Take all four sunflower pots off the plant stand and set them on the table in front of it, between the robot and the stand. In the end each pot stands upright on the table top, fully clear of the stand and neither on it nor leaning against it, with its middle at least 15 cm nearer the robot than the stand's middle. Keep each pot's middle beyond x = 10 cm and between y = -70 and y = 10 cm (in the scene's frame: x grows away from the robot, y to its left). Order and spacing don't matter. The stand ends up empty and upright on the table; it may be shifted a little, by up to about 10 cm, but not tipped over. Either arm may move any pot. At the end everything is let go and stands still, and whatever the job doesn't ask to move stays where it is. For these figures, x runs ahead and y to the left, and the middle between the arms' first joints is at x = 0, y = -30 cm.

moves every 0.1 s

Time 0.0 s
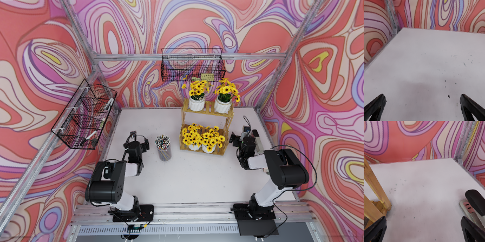C551 R592698388518527595598499482093 L423699374477538590597505523094

R500494497499499500500 L501500490499502500500
R501488495499498500500 L503500480499503499500
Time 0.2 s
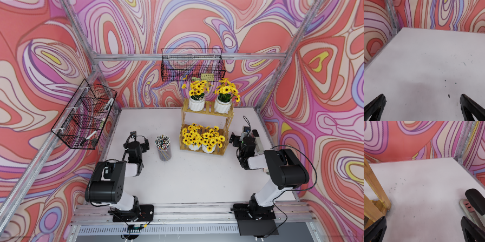C551 R592698388518528594598498482093 L423699373477538590597505523094

R501474490498496500500 L508501459498506499500
R501463486497494501500 L513500445497509499500
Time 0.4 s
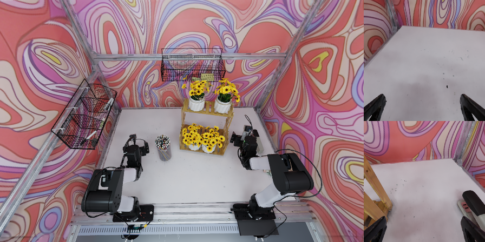C551 R593696387517528594598499482093 L424699369479538590598504521094

R498456481495492500500 L522503438495512499500
R493455479492490500500 L529506437493514499500
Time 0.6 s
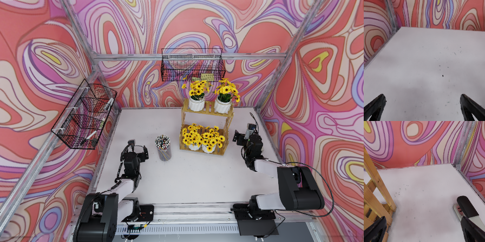C551 R593685383514527595599500486093 L426695357485535592599503516094

R487457480489488499500 L541514440489516499500
R483459479487487499500 L547524441485516499500
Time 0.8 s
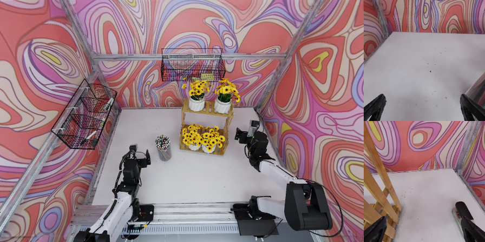C551 R592674381509528596600500491093 L435691349496530595600501504094

R479464478486487499500 L553534448481514500500
R476467476485488499500 L551541453478510503500
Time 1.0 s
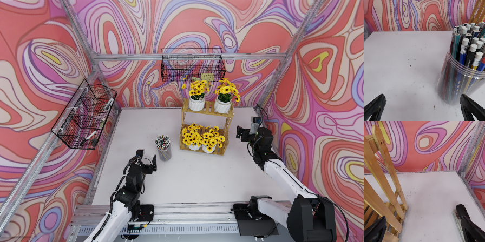C551 R589666379504531595600500496093 L448693342511535593599499488094

R472467477486488499500 L550537465479506505500
R467465477487488498500 L547518478487501504500
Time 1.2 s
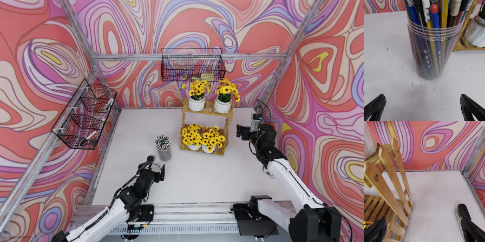C551 R585660376499536593600500501093 L460701335520549585597502476094

R464464477488489498500 L549502496494498502500
R463463477489490498500 L556491508499497497500
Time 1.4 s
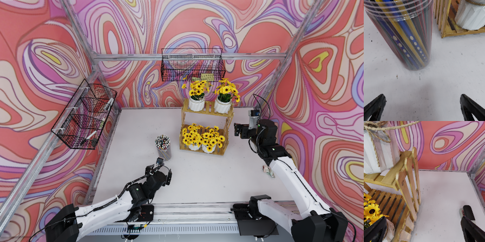C551 R578653374492540591600500509093 L468705333520557580596507472094

R464464478490491498500 L565484518502498493500
R466466481490493498500 L573480522503500490500
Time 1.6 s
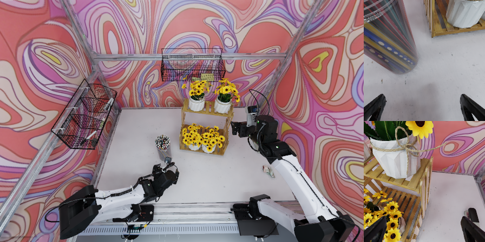C551 R571645371486542590599500516093 L478706335519560578595508471094

R470474485490496498500 L573480524504502490500
R474481487490497497500 L569481524503502491500
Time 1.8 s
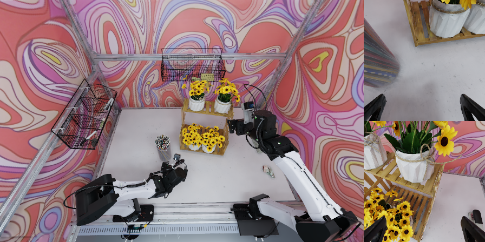C551 R564639369482545587598500521093 L490705338523559578595505469094

R482487489492499497500 L554486520502502493500
R488489491494500498500 L542490515501502495500
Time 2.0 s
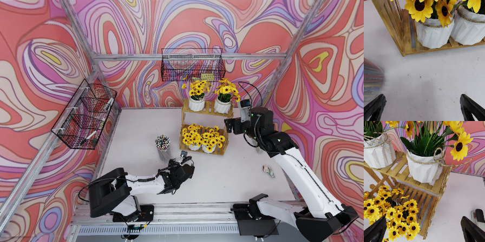C551 R560637368480549585597499523093 L498703342525557578595503467094

R496494493496502499500 L524493508501502496500
R500496496498502499500 L513495504
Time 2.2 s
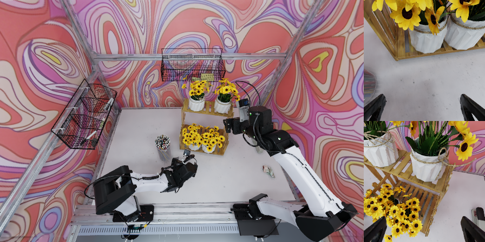C551 R559637367480550584597499523093 L501703343526557578594502467094

R503497498 L507496502
R502495499 L505496502
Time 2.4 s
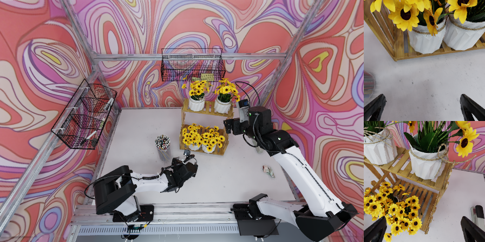C551 R560638367481552583597499523093 L502703343527557578594501466094

R501493500 L504496501
R501493500 L504497501
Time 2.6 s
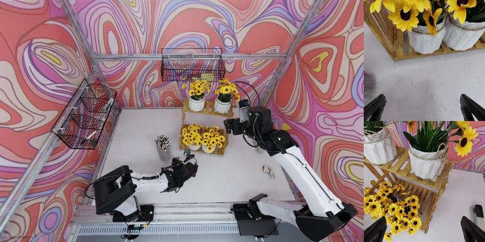C551 R560638367482552583597498522093 L502703343527557578594501466094

R500493500 L504497501
R500496500 L503497501
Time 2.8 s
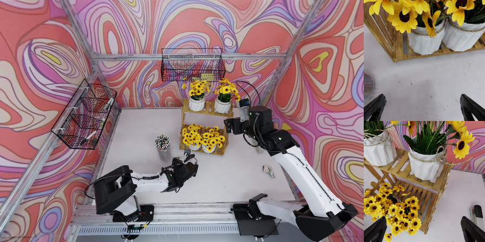C551 R560637367482551584598498522093 L502702343528556578594500466094

R500498500 L502498501
hold
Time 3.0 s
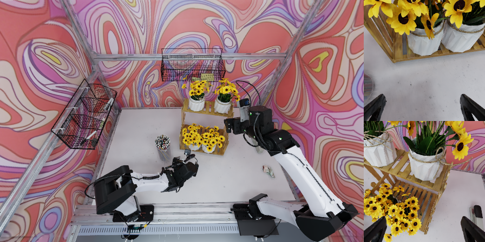C551 R560636367482551584598498522093 L503702343528556578594500466094

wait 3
R498500510500501500500 L503501509
R496501519 L507501519
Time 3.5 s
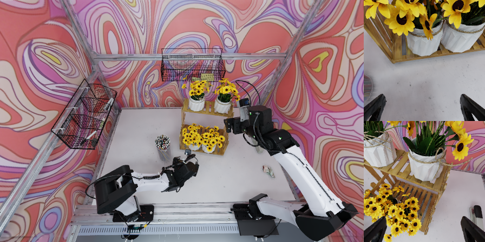C551 R560636368483552584598498521093 L504702344528556578594501466094

R493502537500504500500 L513501537
R492503551501505501500 L516501552
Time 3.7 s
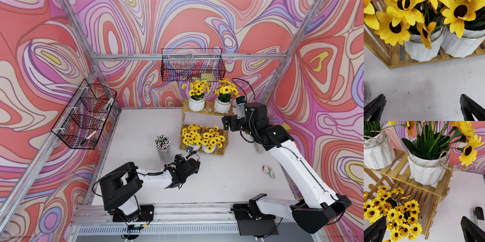C551 R558638373484554583598498521093 L506703350527557578594501467094

R491500559502506501500 L519500558
R493498561504506502500 L522500557
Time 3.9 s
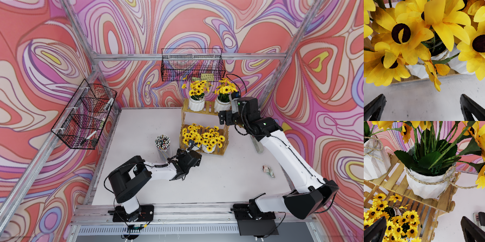C551 R555640382486555582598498518093 L509703360526557578595501468094

R495494556505505502500 L521500550500503499500
R497491551505504502500 L518500546
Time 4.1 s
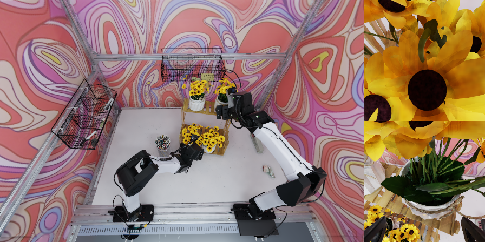C551 R554641391488554583599498516093 L513703369527556578595500468094

R498491544504502502500 L513501538
R499492539504501501500 L510502533
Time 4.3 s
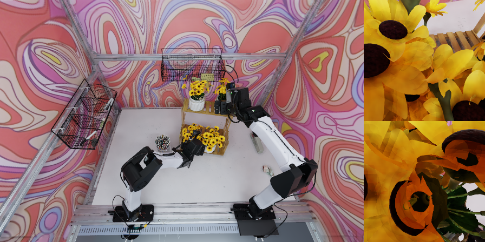C551 R553639398489553584599498514093 L515702375528555579594500467094

R500495531 L507504525
R498497526 L506505520
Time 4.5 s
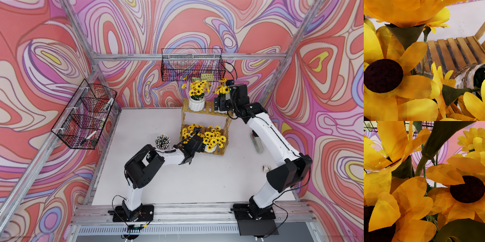C551 R553639403490552585599498513093 L517702380528555579594499467094

R499498517 L502506511498502502500
R500499510 L500506504498501502500
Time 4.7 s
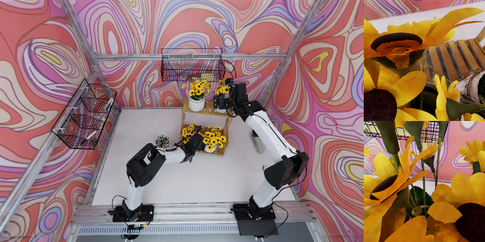C551 R553639405490552585599498513093 L518702382528555579594500467094

R501499505 L498507500497501502500
R501499504 L498507500
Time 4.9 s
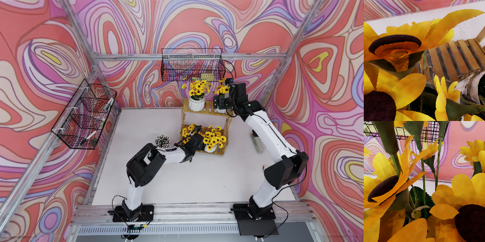C551 R553639405490552585599499513093 L518702382528555579594500467094

R501499504 L498507500
R501499504 L498507499
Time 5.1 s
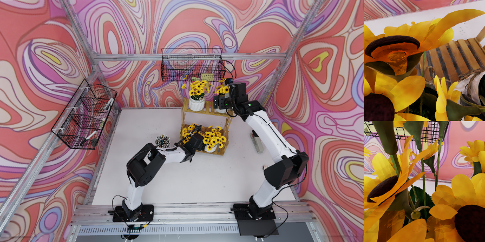C551 R553639405489552585599499513093 L518702382528555579594500466094

R501499504501499500494 L498506499498501501494
R500499503501499500494 L498504500499500500494
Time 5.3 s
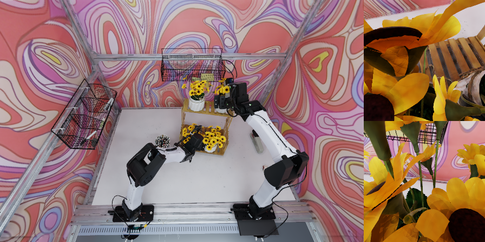C551 R553639405489552585599498514090 L517703382528556578594500466090

R499500502500500500488 L498503500499500500488
R499500502500500500488 L499503499499500500488
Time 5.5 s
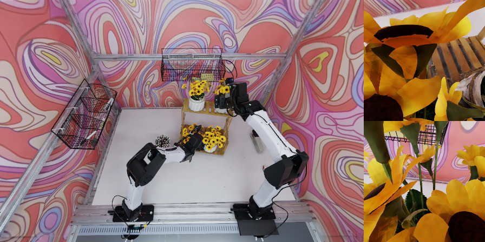C551 R553639406489551585599498514087 L517703382528556578594500466086

R499500501500500500488 L499502499500500500488
R500500500500500500494 L499502499500500500494
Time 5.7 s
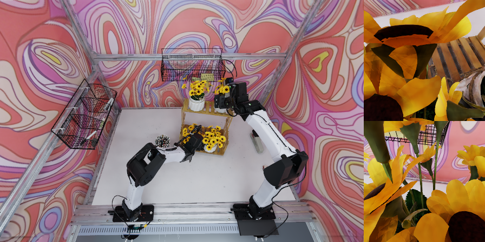C551 R553639406489551585599498514087 L517703382528556578594500466086

R500500500500500500494 L499502499499500500494
R500500500500500500494 L499502499499500500494
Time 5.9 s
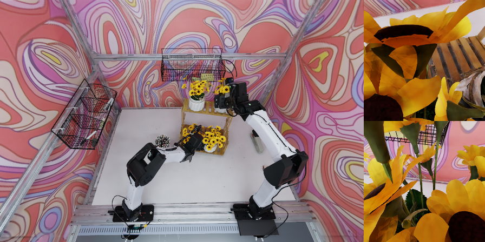C551 R553639406489551585599498514087 L517703382528556578594500466086

R500500500500500500504 L499502499500500500504
L499502499
L499502499
L499502499
L499502499
L499502499
L499502499
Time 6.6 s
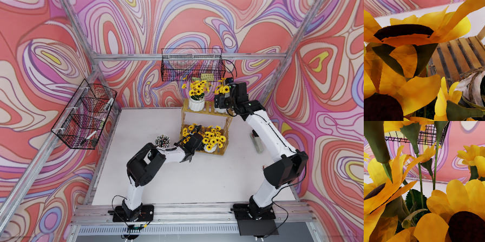C551 R553639406489551585599498514087 L517703382528556578594500466086

L499502499
L499502499
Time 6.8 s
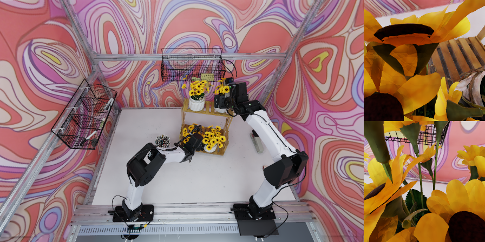C551 R553639406489551585599498514087 L517703382528556578594500466086

L499502499
R500492500 L499496499
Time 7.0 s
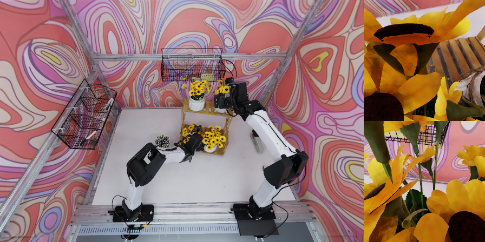C551 R553639406489551585599498514087 L517703382528556578594500466086

R500483500 L499490499
R501473493 L497482493
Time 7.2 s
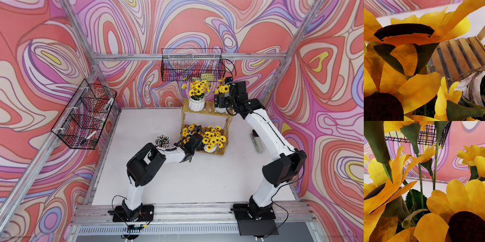C551 R553638407489553584599498514087 L517703382528556578594500466086

R502464486 L495475487
R507465463503501501500 L490475473
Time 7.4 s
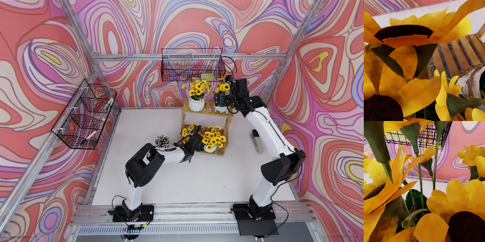C551 R553636406489554583599498515087 L517703381528557577594501465086

R510471446503501501500 L487474462
R518484426503502501500 L485473451502499498500
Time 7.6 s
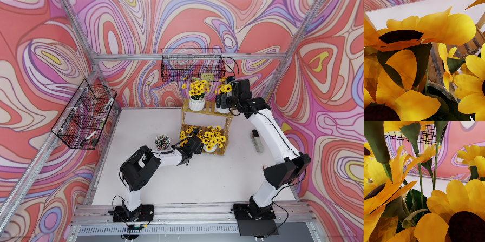C551 R554635401489555583599498515087 L514703375528560575593501464086

R524484415505503502500 L484472446504498497500
R532491417507506503500 L477469447505496497500
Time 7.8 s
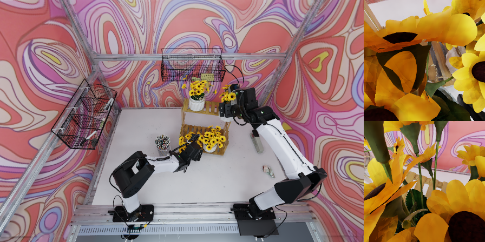C551 R557636384488557581599497516087 L510703362529563572592502461086

R536499425508508503500 L471466451507495496500
R535517435507508503500 L463459460508494495500
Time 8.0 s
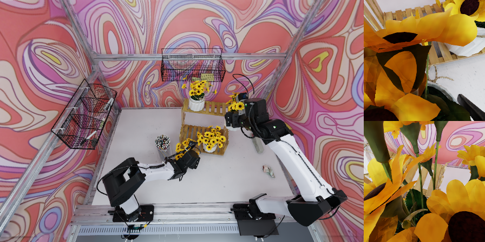C551 R563638371490557582599497514087 L505703352528565570592504460086

R532530444507508503500 L458451468510493492500
R527541455507508503500 L454450474510493492500
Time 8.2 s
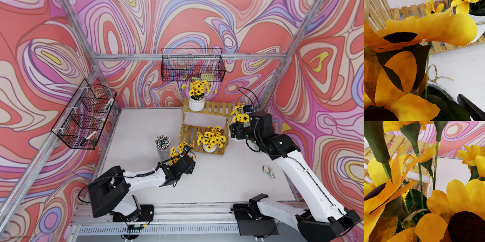C551 R568647361493558581599496511087 L498700345529564571592503460086

R525546463508508503500 L450455476509494493500
R521549474509508504500 L447465478508495495500
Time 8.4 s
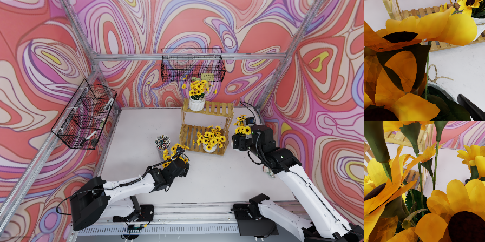C551 R572658353495559581599496509087 L490695340530562573592501461086

R518552480510508504500 L444474479507495496500
R515554488511508504500 L444485487506496497500
